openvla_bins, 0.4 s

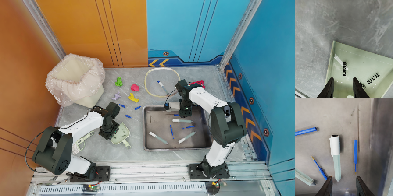R 211 96 935, 2 54 84, 10 -84 53, 37. L -202 212 905, 2 55 83, 56 -70 45, 30. Camera 912, -2 -55 -84

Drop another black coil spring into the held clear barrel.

129 131 130 127 127 127 104 128 128 128 128 128 128 84
